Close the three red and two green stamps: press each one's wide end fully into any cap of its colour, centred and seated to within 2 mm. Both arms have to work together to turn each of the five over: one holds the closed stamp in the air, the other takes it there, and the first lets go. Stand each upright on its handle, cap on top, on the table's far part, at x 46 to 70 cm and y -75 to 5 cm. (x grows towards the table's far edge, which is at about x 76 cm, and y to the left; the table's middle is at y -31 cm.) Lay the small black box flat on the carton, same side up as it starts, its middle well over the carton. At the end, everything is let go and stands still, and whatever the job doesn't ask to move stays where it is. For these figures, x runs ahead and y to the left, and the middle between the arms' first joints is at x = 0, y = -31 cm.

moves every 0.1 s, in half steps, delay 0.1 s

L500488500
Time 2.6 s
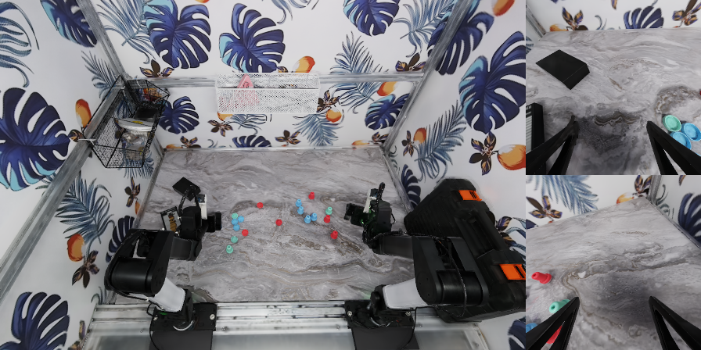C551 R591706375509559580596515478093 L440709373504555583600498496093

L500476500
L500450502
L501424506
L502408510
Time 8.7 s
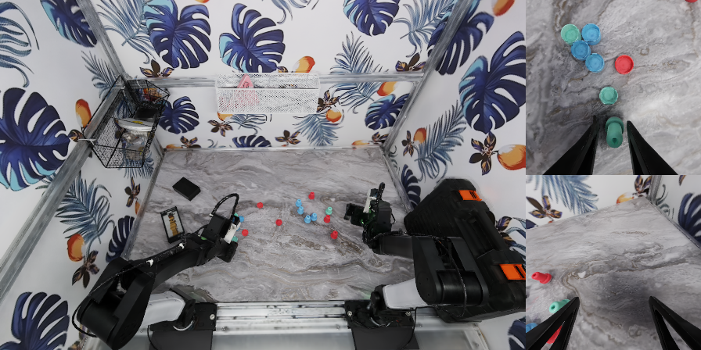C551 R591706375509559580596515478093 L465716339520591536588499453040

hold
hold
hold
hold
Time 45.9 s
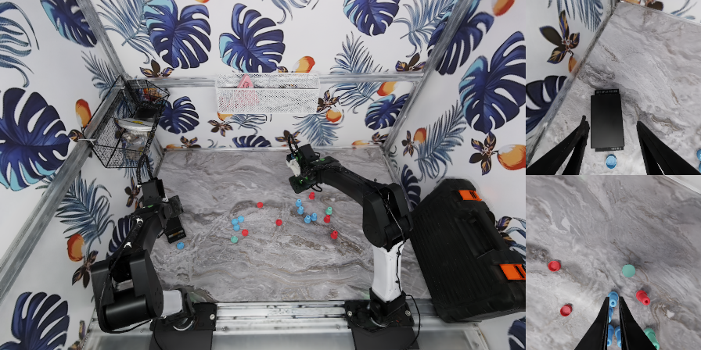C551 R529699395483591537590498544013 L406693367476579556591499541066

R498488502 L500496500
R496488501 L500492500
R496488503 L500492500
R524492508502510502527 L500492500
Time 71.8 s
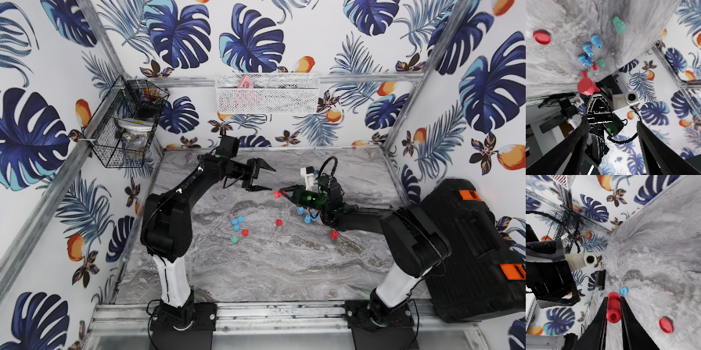C551 R512679378418528549543587523017 L506667379589545506520450584066

R531376482514516565500 L503486485
R523376483514518563500 L503486485
R506394491514516552500 L501486486
R495414495514514544500 L501486486
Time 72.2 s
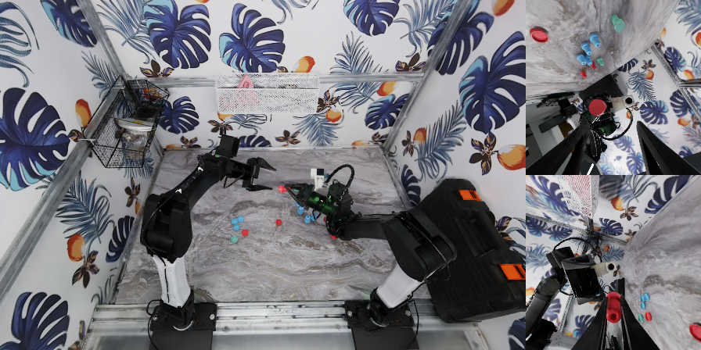C551 R516670377417509555523595519017 L506667379589545506520450585066

R483436497514510530500 L501486486
R482458503510508521500 L501486486
R485466507508506513500 L501486486
R487462508512506510500 L502488487
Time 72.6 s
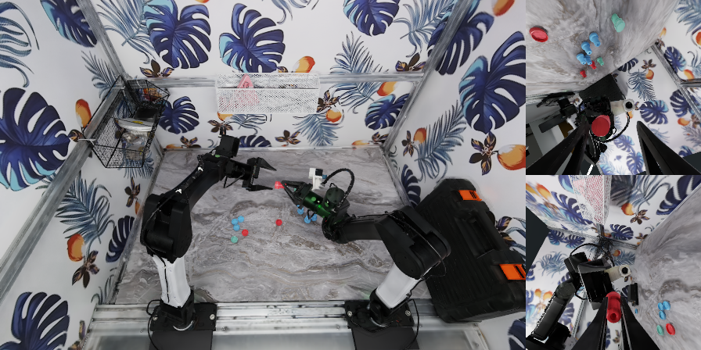C551 R512664377419497559510598519017 L507666379590544505520450585066

R491462506512506510500 L502492489
R491468504512504508500 L501500492
R491472504511504506500 L499506494
R488470502511504506500 L499508496
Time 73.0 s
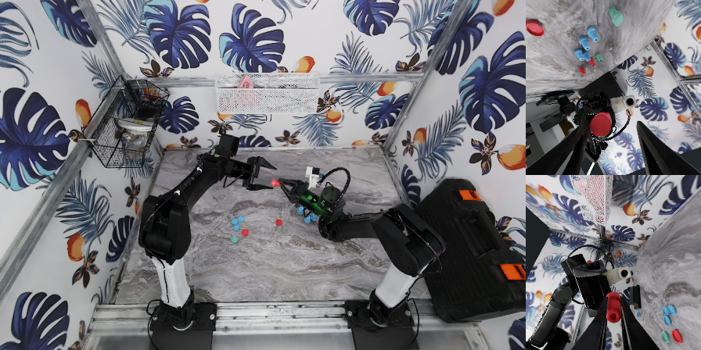C551 R510663378420495559509598519017 L507664378590543505519449584066

R490470502511504506500 L499506496
R496470501511504506500 L499506496
R502474500509504504500 L499508496
R504474499509504504500 L499506496
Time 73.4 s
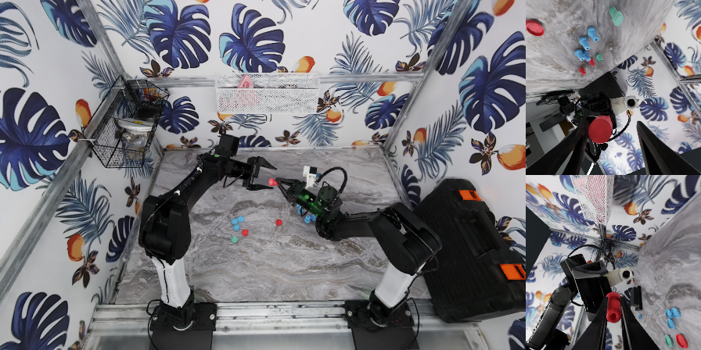C551 R508662378420495559508598520017 L507664378590543505519449584066

R504474499511502504500 L499508496
R504474497511502504500 L499508496
R504474497511502504500 L499506496
R504476497509502504500 L499508496
R504474497509502504500 L499508496
R504474497509502504500 L499506496
R504476497509502504500 L499508496
R504476497509502504500 L499508496
R504476497509502504500 L499506496
R504476497509502504500 L499508496
R504476497509502504500 L499506496
R504476497509502504500 L499506496
R504478497509502504500 L499508496
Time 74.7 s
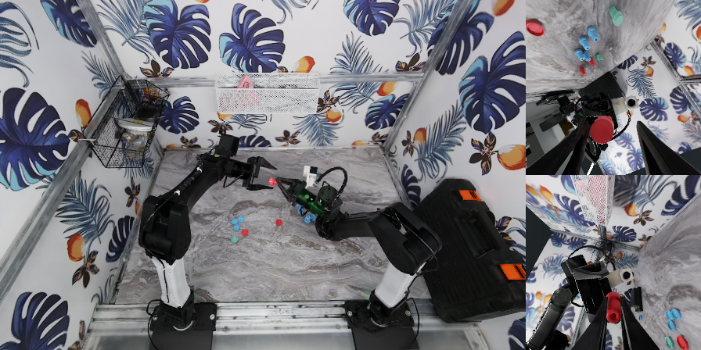C551 R508661379420494560508598520017 L507664378590543505519449584066

R502482498507500503500 L499508496
R502486498 L499508496
R502490498 L499508496
R502490498 L499506496
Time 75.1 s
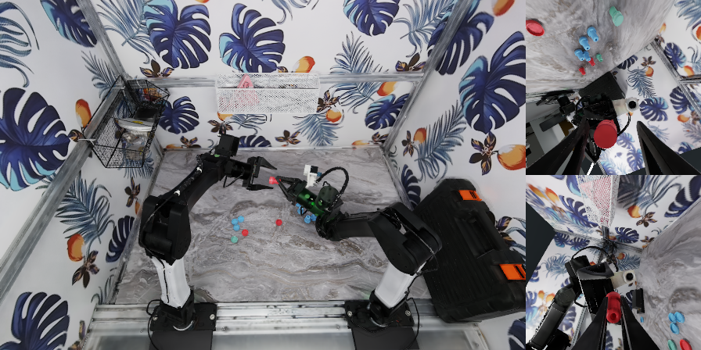C551 R508660379421492560507597522017 L507664378590543505519449584066

R502490498 L499506496
R502492498 L500504498
R502490498 L500504498
R502490498
R502492498
R502490498 L497508494500500500478
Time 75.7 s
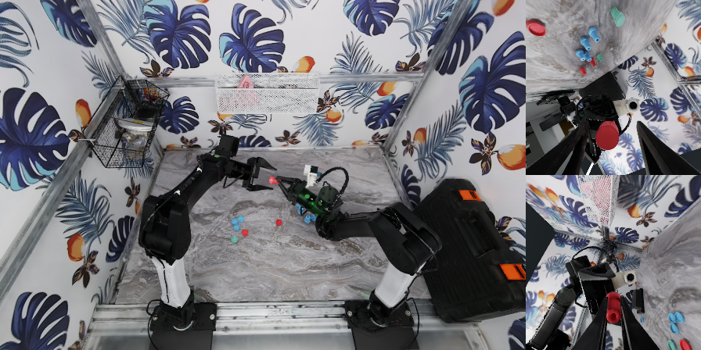C551 R508660379421492560507597522017 L507665378590543505520450584066

R502490498 L494512491500500500478
R502492498 L495510493500500500463
R502490498 L498502498502500500474
R502490498 L498496502504500499486
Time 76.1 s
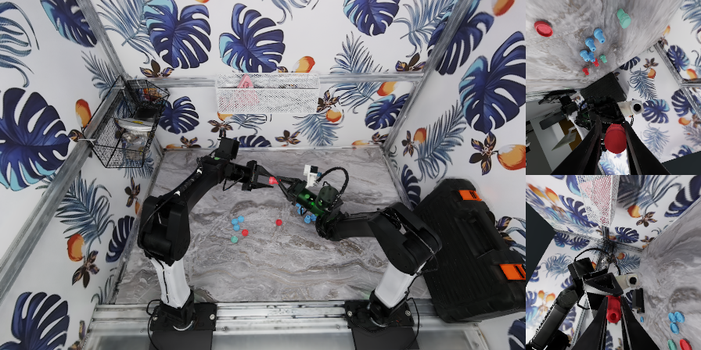C551 R508660378420492560507597522017 L506667376590543504520451585029

R504490499 L500498500502500500494
R504490499 L500498500502500500494
R504490499 L500498500502500500494
R504490499 L500498500502500500504
R504490499
R504490499
R504492499
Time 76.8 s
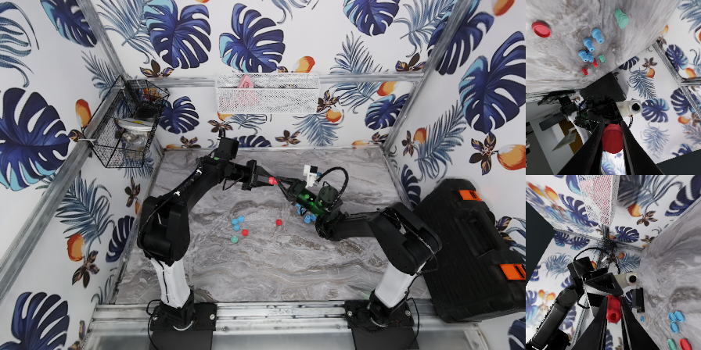C551 R508660378420492560507597522016 L506666377590543505519451585025

R504492499502502502525
R502494500502502502525
R502496500502502500516
hold
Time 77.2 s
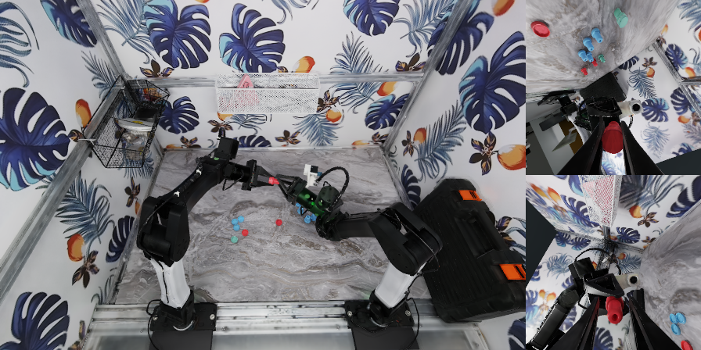C551 R508659378421491560506597523040 L506666377590543505519450585025

hold
hold
R508502497 L492502501
R513502495 L487502505
R531508492497500492500 L473504509505504505500
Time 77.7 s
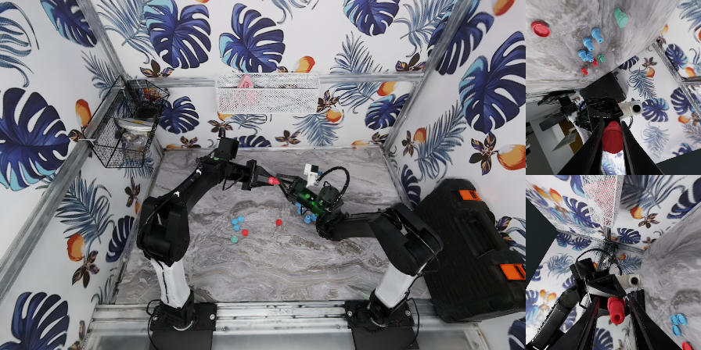C551 R508658378421490561506597524040 L506666376590543505519450584025

R546518487493500483500 L459508512510508510500
R561532491488500470500 L449516522518514521500
R561544491482500457500 L445530531525518528500
R555566492476500447500 L447556530527522536500
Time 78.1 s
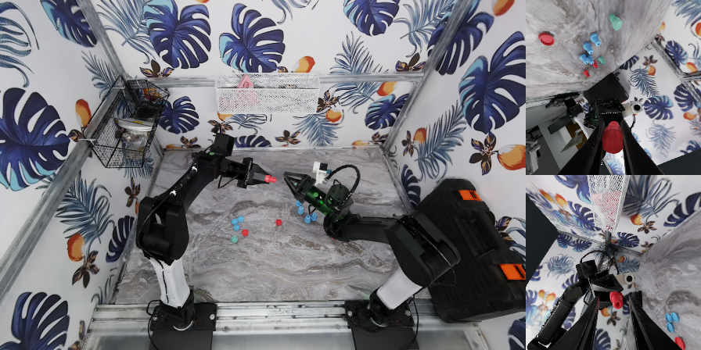C551 R516654378423493563512596526040 L502663378589546505525444579025

R551588491469498443500 L446574526526522542500
R550602495467498441500 L446578526527524546500
R550602497465498441500 L445574531529524546500
R552596496467500441500 L445574533531524545500
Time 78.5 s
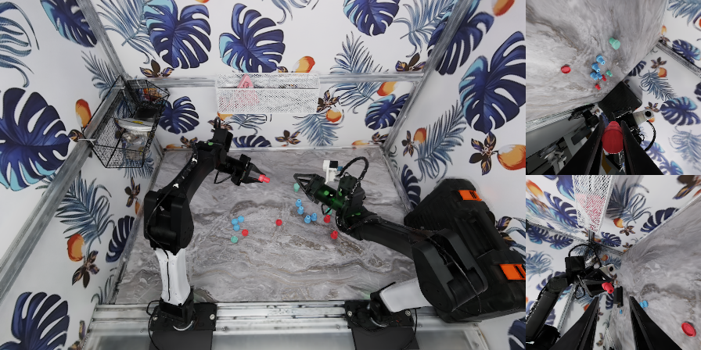C551 R525660378426516565535592518040 L497669382581558503542437565025

R554590494469500443500 L445576533531524547500
R555588492469500445500 L445578534531524547500
R560588493471500444500 L446576540533524547500
R562584493471502444500 L446574540533524547500
